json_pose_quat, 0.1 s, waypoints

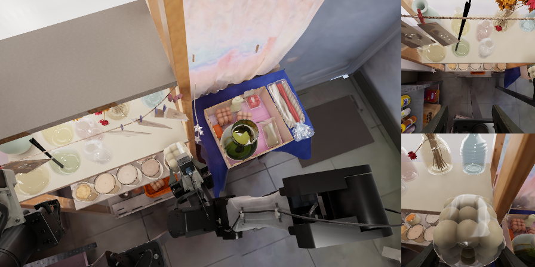R 196 -1 50, 90 12 -42, 11 -99 -4, 61. L 171 270 255, 52 -1 -85, 0 -100 1, 54. Camera 70 -3 751, 26 -11 -96, -36 -93 1
{"right": {"position": [0.196, -0.001, 0.050], "rotation": [0.047, -0.842, -0.036, -0.537], "gripper": 0.061}, "left": {"position": [0.171, 0.270, 0.255], "rotation": [0.004, 0.963, 0.000, 0.270], "gripper": 0.054}}

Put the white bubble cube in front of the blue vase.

{"right": {"position": [0.217, 0.004, 0.048], "rotation": [0.011, -0.830, -0.038, -0.557], "gripper": 0.047}, "left": {"position": [0.170, 0.269, 0.254], "rotation": [0.003, 0.963, -0.002, 0.268], "gripper": 0.055}}
